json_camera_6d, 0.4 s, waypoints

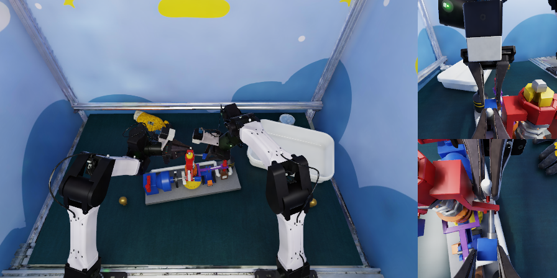R -2 61 907, -61 47 64, 5 -78 63, 23. L -73 39 885, 100 2 -3, -4 82 -56, 8. Camera 883, 0 -64 -77
{"right": {"position": [-0.002, 0.061, 0.907], "rotation": [-0.793, -0.412, -0.448, 0.051, -0.779, 0.625], "gripper": 0.023}, "left": {"position": [-0.073, 0.039, 0.885], "rotation": [-0.012, -0.565, -0.825, -0.037, 0.825, -0.565], "gripper": 0.008}}

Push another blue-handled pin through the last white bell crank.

{"right": {"position": [-0.002, 0.061, 0.907], "rotation": [-0.793, -0.412, -0.448, 0.051, -0.779, 0.625], "gripper": 0.000}, "left": {"position": [-0.073, 0.036, 0.887], "rotation": [-0.012, -0.564, -0.826, -0.025, 0.826, -0.564], "gripper": 0.002}}
